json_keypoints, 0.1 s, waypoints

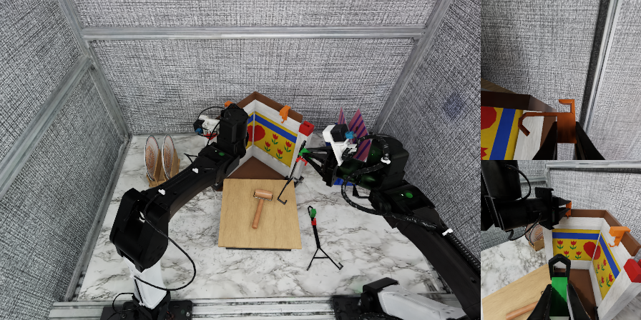R 307 -122 355, 63 76 -18, 77 -64 0, 16. L 499 78 356, 100 2 -7, 7 7 100, 17. Camera -151 66 873, 65 -1 -76, -2 -100 0
{"right": {"points": [231.4, -212.3, 376.0, 293.2, -110.1, 354.7, 320.8, -133.1, 354.6]}, "left": {"points": [378.9, 75.5, 364.4, 499.9, 79.3, 374.1, 497.2, 76.8, 337.2]}}

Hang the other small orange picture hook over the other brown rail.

{"right": {"points": [231.6, -212.6, 376.6, 299.6, -115.4, 355.4, 314.9, -128.2, 355.4]}, "left": {"points": [379.3, 83.3, 359.9, 499.7, 86.7, 363.3, 498.3, 85.3, 341.2]}}
